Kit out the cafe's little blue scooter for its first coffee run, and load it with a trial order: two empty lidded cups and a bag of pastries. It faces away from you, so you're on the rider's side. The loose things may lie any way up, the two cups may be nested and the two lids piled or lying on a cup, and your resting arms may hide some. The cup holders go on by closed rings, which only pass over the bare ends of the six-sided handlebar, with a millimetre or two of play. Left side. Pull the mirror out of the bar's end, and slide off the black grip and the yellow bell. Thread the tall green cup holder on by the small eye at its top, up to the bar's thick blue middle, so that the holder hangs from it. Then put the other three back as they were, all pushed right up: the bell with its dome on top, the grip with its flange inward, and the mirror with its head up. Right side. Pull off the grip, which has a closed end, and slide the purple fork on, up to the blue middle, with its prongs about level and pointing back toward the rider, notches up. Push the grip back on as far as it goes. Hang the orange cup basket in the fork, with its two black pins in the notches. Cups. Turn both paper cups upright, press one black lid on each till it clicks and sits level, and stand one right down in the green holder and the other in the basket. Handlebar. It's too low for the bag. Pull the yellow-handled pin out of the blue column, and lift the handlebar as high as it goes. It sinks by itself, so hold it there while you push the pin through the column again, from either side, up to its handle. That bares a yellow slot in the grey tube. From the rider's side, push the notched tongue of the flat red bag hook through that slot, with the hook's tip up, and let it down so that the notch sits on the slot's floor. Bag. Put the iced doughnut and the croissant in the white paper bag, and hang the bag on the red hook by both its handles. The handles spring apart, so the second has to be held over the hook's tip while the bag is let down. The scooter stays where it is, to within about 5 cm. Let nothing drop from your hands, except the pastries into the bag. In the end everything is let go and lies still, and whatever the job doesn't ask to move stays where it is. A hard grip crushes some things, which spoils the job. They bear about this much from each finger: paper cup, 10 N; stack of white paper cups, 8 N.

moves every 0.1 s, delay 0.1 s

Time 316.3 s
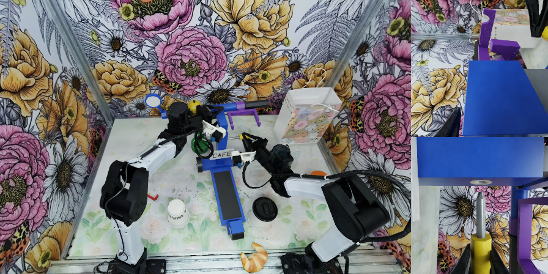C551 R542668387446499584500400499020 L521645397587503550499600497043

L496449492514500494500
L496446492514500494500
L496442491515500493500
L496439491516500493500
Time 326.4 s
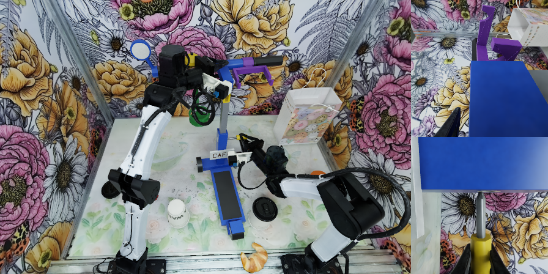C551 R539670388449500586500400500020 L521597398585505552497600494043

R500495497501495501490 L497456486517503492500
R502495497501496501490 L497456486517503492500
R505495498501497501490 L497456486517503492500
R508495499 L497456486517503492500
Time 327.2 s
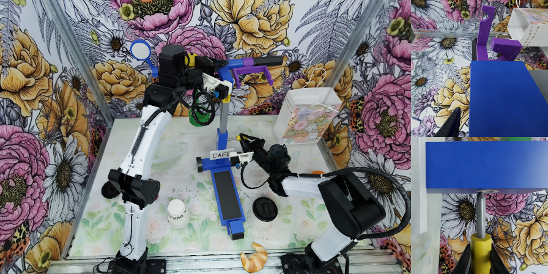C551 R539670388444500583500400500020 L521597398585505552497600494043

R510495500 L497456486517503492500
R510495500 L497456486517503492500
R510495500 L497456486517503492500
R509495499 L497456486517503492500
R507496499 L497456486517503492500
R504497499 L497456486517503492500
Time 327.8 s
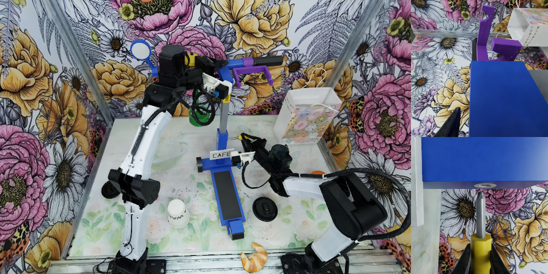C551 R541669387445499584501400499020 L521597398585505552497600494043

L497456486517503492500
L497456486517503492500
L497456486517503492500
L497456486517503492500
L497456486517503492500
R497500501 L497456486517503492500
R494500500 L497456486517503492500
R490500499 L497456486517503492500
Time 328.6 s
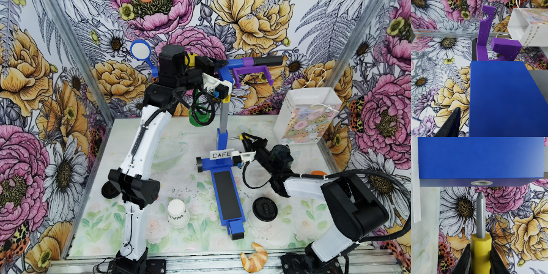C551 R542668388446499584501400499020 L521597398585505552497600494043

R488500499500499500490 L497456486517503492500
R484500497500497500490 L497456486517503492500
R484500498500497500490 L497456486517503492500
R485500499 L497456486517503492500
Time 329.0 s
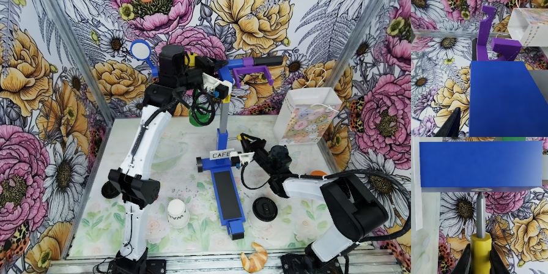C551 R539668386445499584501400499020 L521597398585505552497600494043

R485500500 L497456486517503492500
R483500499500497500490 L497456486517503492500
R480500498500496500490 L497456486517503492500
R478500498500494500490 L497456486517503492500
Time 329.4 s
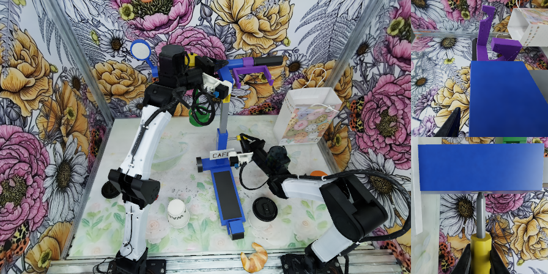C551 R539668386448499585501400499020 L521597398585505552497600494043

R476499497500494500490 L497456486517503492500
R477500497500493500490 L497456486517503492500
R478500497500493499490 L497456486517503492500
R479501497500492499490 L497456486517503492500
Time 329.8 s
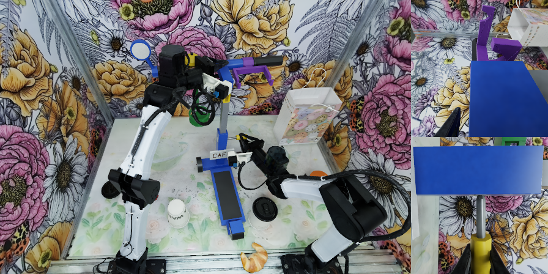C551 R539668387449499586501400499020 L521597398585505552497600494043

R479501497500492499490 L497456486517503492500
R479501497500492499490 L497456486517503492500
R479501497500492499490 L497456486517503492500
R481501496500493499490 L497456486517503492500
R486501495500494499490 L497456486517503492500
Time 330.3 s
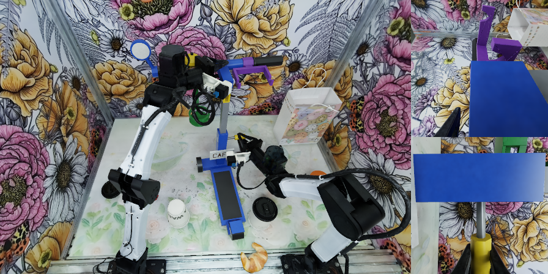C551 R536668387447499585501400499020 L521597398585505552497600494043

R491501496500496500490 L497456486517503492500
R493501496500496500490 L497456486517503492500
R487501494500496500490 L497456486517503492500
R482501493500496500490 L497456486517503492500
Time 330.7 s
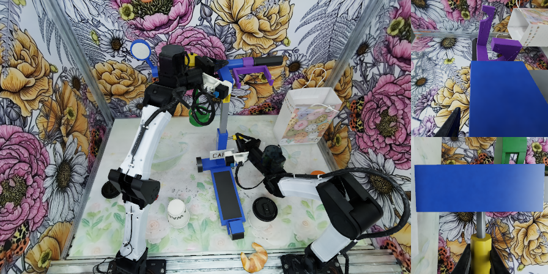C551 R535668387446499584501400499020 L521597398585505552497600494043

R479501493500496500490 L497456486517503492500
R480501493500496500490 L497456486517503492500
R485501493500496500490 L497456486517503492500
R487501493500496500490 L497456486517503492500
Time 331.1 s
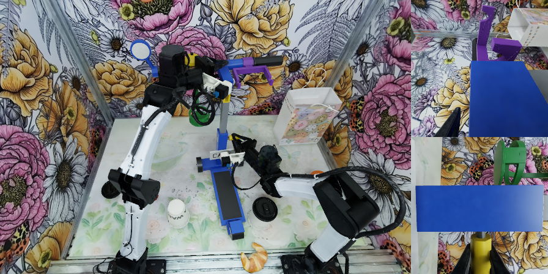C551 R530668386445499584501400499020 L521597398585505552497600494043

R487500493500496500490 L497456486517503492500
R484501492500495500490 L497456486517503492500
R483500491500495500490 L497456486517503492500
R484500491500495500490 L497456486517503492500
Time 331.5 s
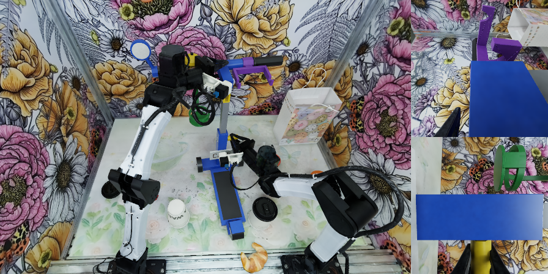C551 R529668386445499583501400499020 L521597398585505552497600494043

R486501491500495500490 L497456486517503492500
R488501492500495500490 L497456486517503492500
R488501492500495500490 L497456486517503492500
R488501492500495500490 L497456486517503492500
R488500492500495500490 L497456486517503492500
R488501492500495500490 L497456486517503492500
R488500492500495500490 L497456486517503492500
R488500492500495500490 L497456486517503492500
R491500493500496500490 L498471487515503493500
R495500495500497500490 L499486488513503494500
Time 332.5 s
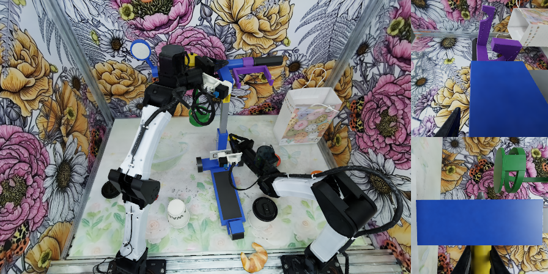C551 R528668386445499583501400499020 L521597398586504551498600495043

R496500495 L499488488513502494500
R495500495500497500531 L500504491509501497500
R495500495500497500531 L502519494505501499500
R499500497500499500521 L502521495
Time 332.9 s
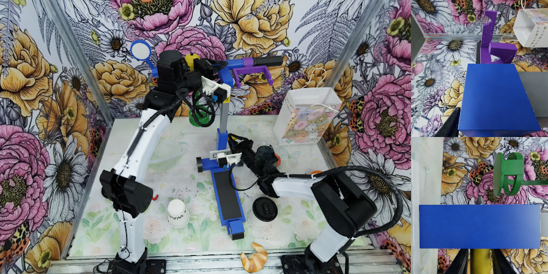C551 R526668384441499581501400500048 L521597395586497550503600502043

R514499495500503500500 L503533500500500502500
R521499490500504500500 L504545506497499503500
R523499489500505500500 L504548508495499504500
R526499488501506500500 L505551512493499505500
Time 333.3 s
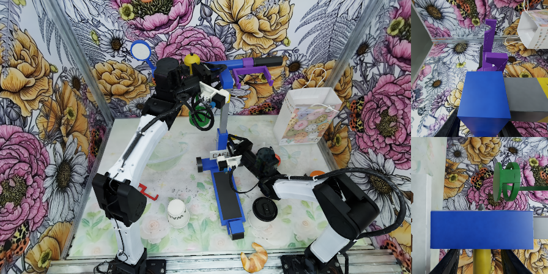C551 R526668380439500579501400500049 L520597392587491549506600508043

R528500490500508500500 L506553516492498506500
R530503490500509500500 L506555517491498506500
R529502493500510500500 L506556517490498507500
R527502497500510500500 L507558517489498507500
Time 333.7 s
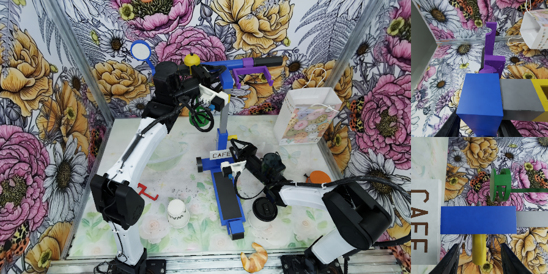C551 R529667375437498578501400499049 L520597391587488548507599511043

R526503499499510499500 L507559517488498507500
R524503503499510499500 L507562518488498508500
R522504505499510499500 L507564518487498508500
R521507507498510499500 L507567519486497508500
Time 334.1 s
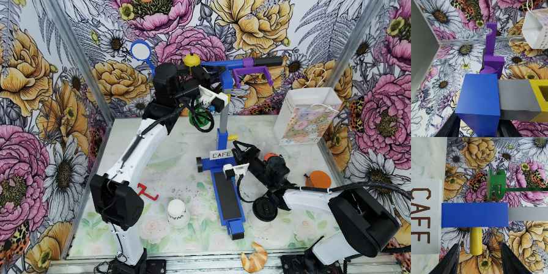C551 R530666373437497578502400498049 L520597391587487548508599513043

R521508508498510499500 L507570519486497508500
R521508508498510499500 L507569520485497509500
R521507508498510499500 L508569522484497509500
R518505507499509499500 L508569524484497509500
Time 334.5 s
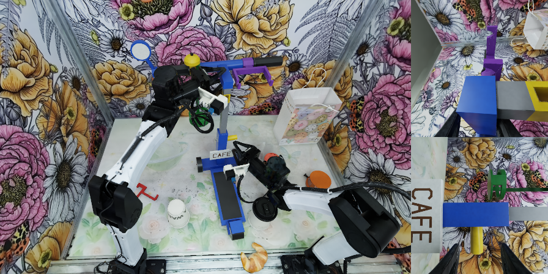C551 R531668372438498578501400499049 L519597390587485547509598515042

R515502507499508500500 L508569524484497509500
R511501505500506500500 L508569524484497509500
R506501503500504500500 L508569524484497509500
R503501501 L508568523483497509500
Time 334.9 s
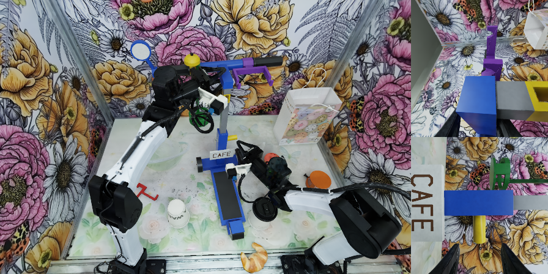C551 R535668374443499582501400499049 L519598389587484546509598517042

L507567523482496510500
L507563522482496509500
L505556520483497508500
L505556520482497508500
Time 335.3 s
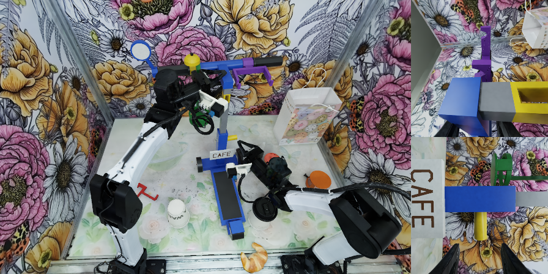C551 R535668374444499583501400499049 L520600390587484546508598519042

L505554519481497508500
L505554519481498508500
L505554519480498508500
L505537518480498508506
L505521518480498508506
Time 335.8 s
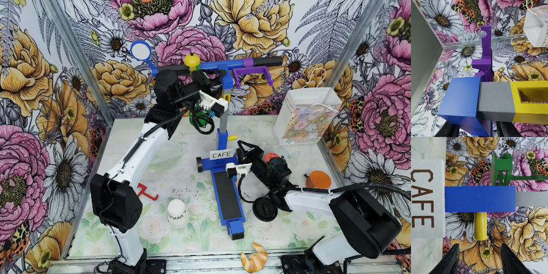C551 R535668374444499583501400499049 L520600390587485547508598518045

L501508515481498507509
L496495507485498506506
L484494495489499504508
L473493486493500502505
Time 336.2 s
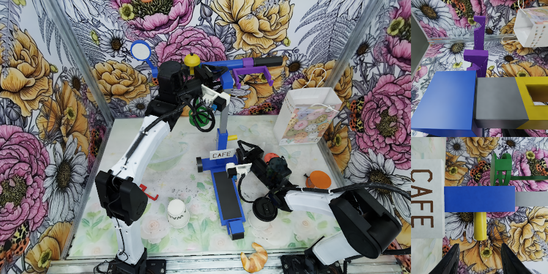C551 R535668374444499583501400499049 L521600394587495550502600506055

L465498480493499501507
L457494474494497499500
L462486472493492495500
L468486474490488492500
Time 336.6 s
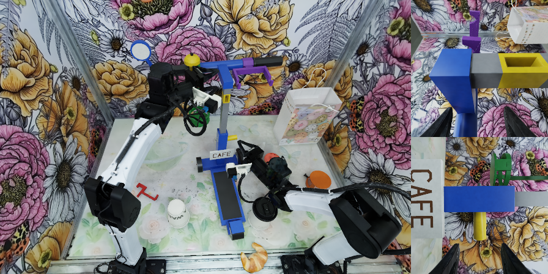C551 R535668374444499583501400499049 L511604390584500554501600499062

L476487480489484489500
L478489486487480488500
L477492490486478487500
L477494490486478486500
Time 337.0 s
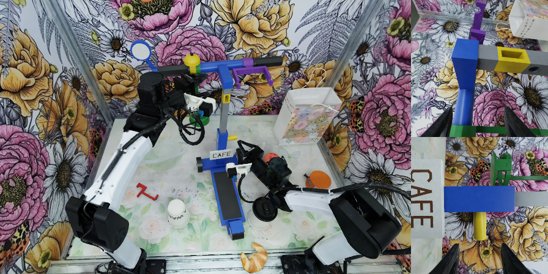C551 R535668374444499583501400499049 L505604386573501568510599488062

L472499491486478485500
L470502492485478484500
L469504492486478483500
L470505492486478482500
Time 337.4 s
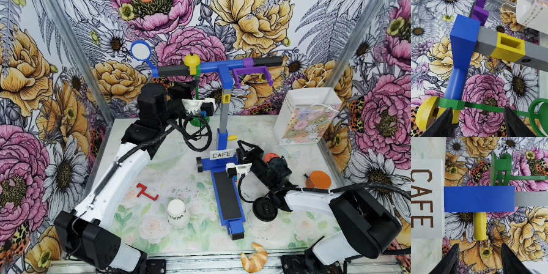C551 R535668374444499583501400499049 L498610384558505582524594477062

L469508491486479482500
L469509491487479481500
L468512490487479481500
L468515490487479481500
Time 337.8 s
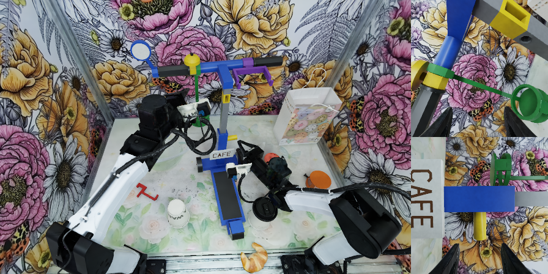C551 R535668374444499583501400499049 L491617382540510591542586472062

L468517490487479480495
L468519490487479480495
L469523490487480480500
L470524489488480480500
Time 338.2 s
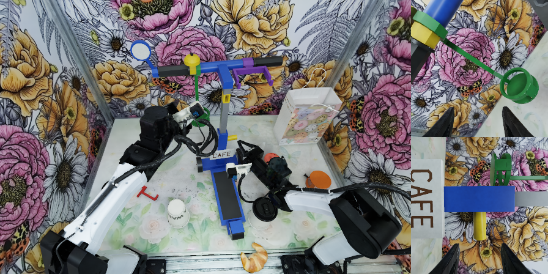C551 R535668374444499583501400499049 L482627380523517596561574472058

L470527489488479480500
L471527488489479480500
L471528488489479479500
L471529487490479479500
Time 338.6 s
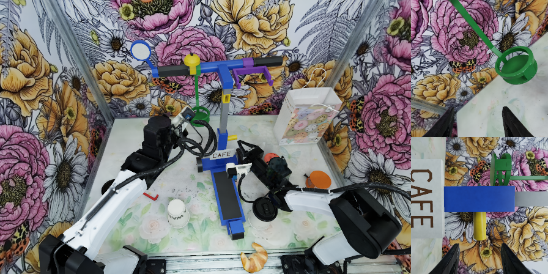C551 R535668374444499583501400499049 L476637378509526596575562476058

L472529486490478479500
L472530486491478480500
L473531485491477480495
L473533484492477480495
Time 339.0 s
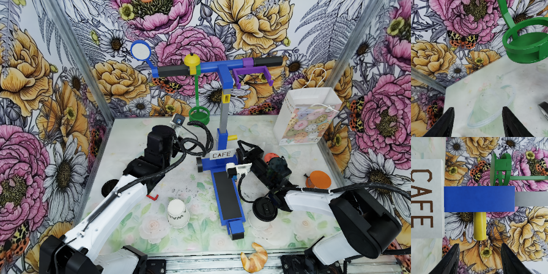C551 R535668374444499583501400499049 L467651374493537592589545489056

L480520488495483485500
L481520487495483485500
L480521486495481484500
L483517488496485487500
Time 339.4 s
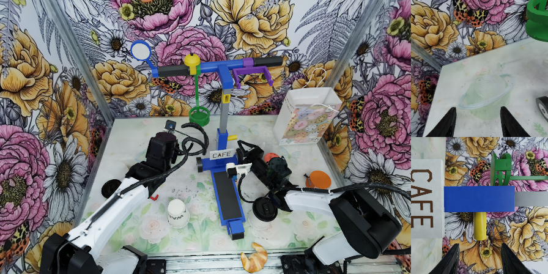C551 R535668374444499583501400499049 L463661371483545588595532502053

L482523486495483487500
L481527485494481486500
L484521487495484489500
L483525486494482489500
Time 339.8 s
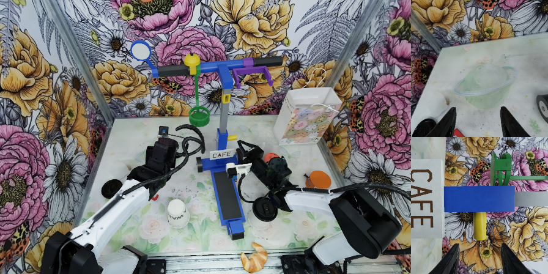C551 R535668374444499583501400499049 L459669367476552582596521515053

L482530485494480488500
L480538481492477487500
L479542478491475486495
L479539476491474486494
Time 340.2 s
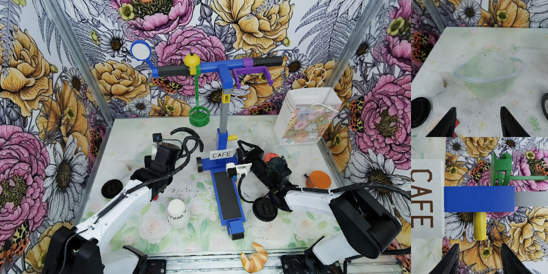C551 R535668374444499583501400499049 L455680363468560573594512531051

L479538474492473486500
L481537472492472487500
L482536471492472489500
L485524477494478492500
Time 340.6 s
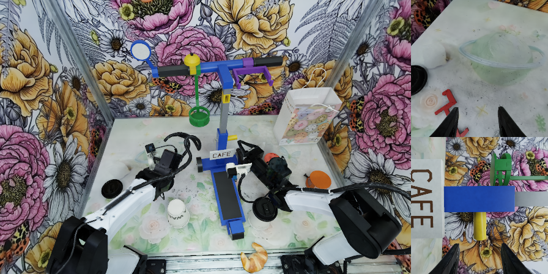C551 R535668374444499583501400499049 L452692356461570560585503552048

L485520477495479494500
L486517478495480495500
L487518477494481496500
L488514480494485498500
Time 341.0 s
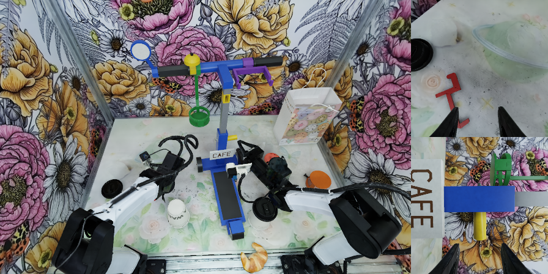C551 R535668374444499583501400499049 L450698352457575550575499566048

L490510481495487498500
L491508482495488499500
L492508482495489499500
L492508483494490500500
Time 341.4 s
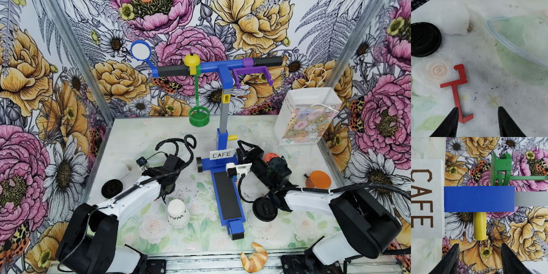C551 R535668374444499583501400499049 L449701348454577544567497574048

L493507484495491500500
L493507484494492500500
L493507483494492500500
L494505485495493500500
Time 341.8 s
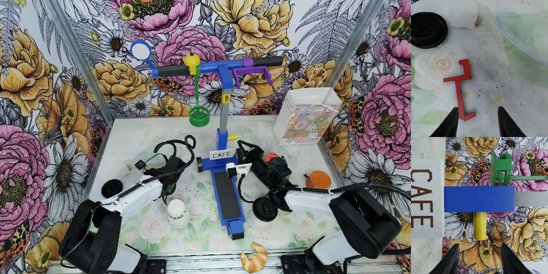C551 R535668374444499583501400499049 L449703347453578541562496579048

L495503487495495500500
L495502488495497501500
L495502489495498501500
L495501489494498501500
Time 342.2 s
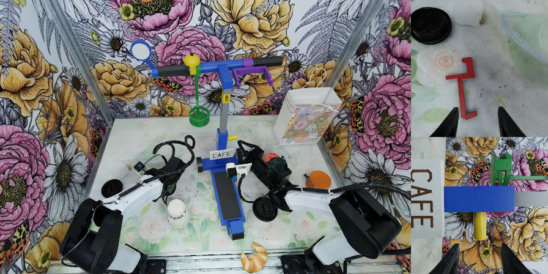C551 R535668374444499583501400499049 L449704346452578540560496580048

L495501489494498501500
L496500491495499501500
L497499494497499501500
L499498498
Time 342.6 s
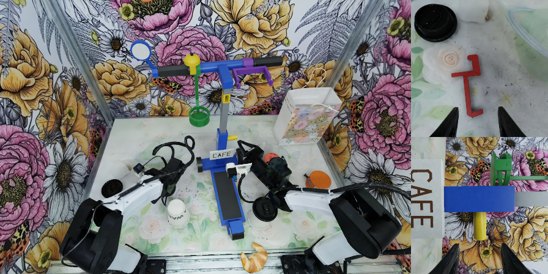C551 R535668374444499583501400499049 L448705343451580536559500581048

L500498500
L500497502
L501497503
L501498503
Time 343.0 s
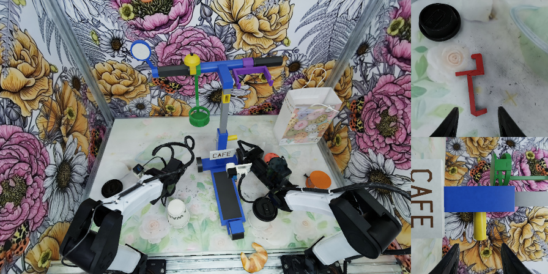C551 R535668374444499583501400499049 L447704343451580535558501581048

L501499502
hold
hold
L500503498500497499495
L500506495499495499495
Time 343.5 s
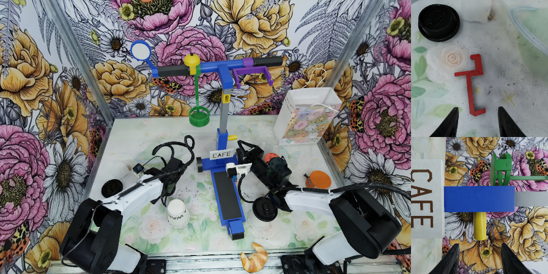C551 R535668374444499583501400499049 L447704343451580535558500581046

L499507492498493499500
L499508491498493498500
L499507490498493498500
L499507490498493498500
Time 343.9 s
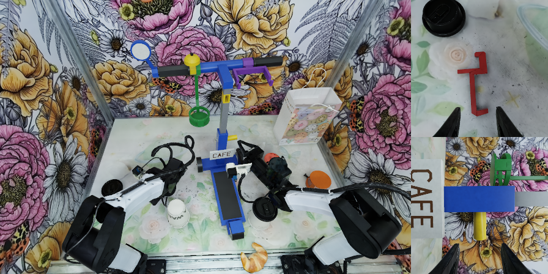C551 R535668374444499583501400499049 L447706341450581531552500585043

L499508489497493499500
L499507491497495499500
L500504493498497499500
L500502495
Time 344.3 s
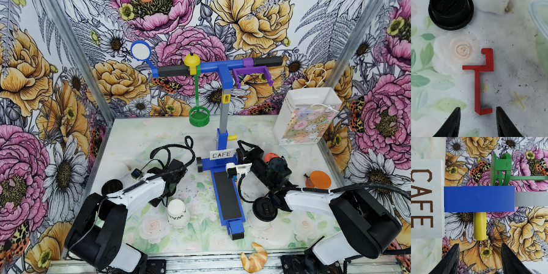C551 R535668374444499583501400499049 L447708340449582527548501588043

L500501496
L500501496
L499501496
L500501497
